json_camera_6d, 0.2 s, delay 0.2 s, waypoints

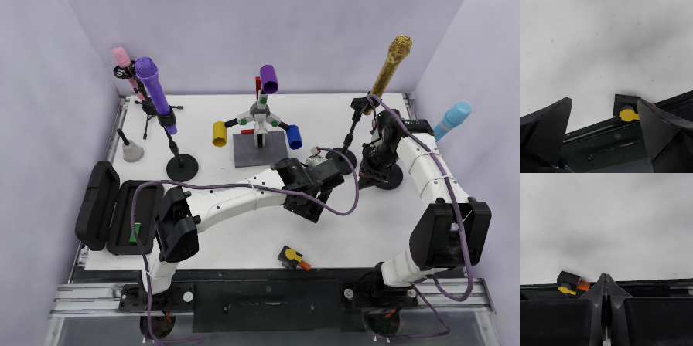R 283 31 896, -15 36 92, 95 32 2, 0. L 96 93 866, 13 12 98, 90 41 -17, 79. Camera 948, -1 -51 -86
{"right": {"position": [0.283, 0.031, 0.896], "rotation": [0.291, -0.875, 0.386, 0.945, 0.325, 0.024], "gripper": 0.000}, "left": {"position": [0.096, 0.093, 0.866], "rotation": [0.424, -0.904, 0.053, 0.896, 0.411, -0.166], "gripper": 0.079}}

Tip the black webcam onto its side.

{"right": {"position": [0.313, 0.053, 0.890], "rotation": [0.229, -0.840, 0.492, 0.973, 0.199, -0.113], "gripper": 0.000}, "left": {"position": [0.090, 0.143, 0.890], "rotation": [0.484, -0.835, 0.262, 0.875, 0.456, -0.163], "gripper": 0.081}}
